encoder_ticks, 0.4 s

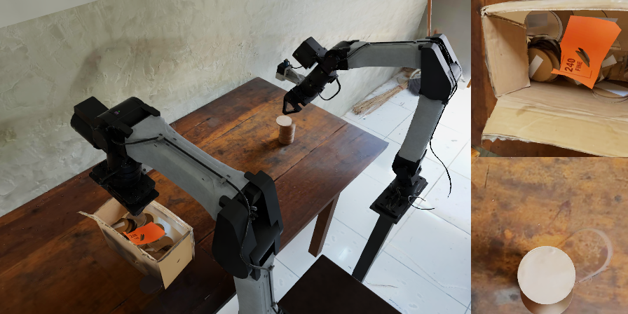R joints 6 93 73 -42 0 0, 397 -269 147, 48 5 -88, 9 -100 0, 81. L joints 8 98 107 -81 0 89, 358 360 248, 30 4 -95, -94 -14 -31, 77. Camera -129 535 812, 50 -52 -69, -71 -70 1
2114,3101,2882,1566,2053,2053,81,2139,3158,3263,1122,2050,3064,77

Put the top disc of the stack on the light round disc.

2115,3103,2882,1567,2054,2054,80,2144,3156,3262,1136,2053,3072,78
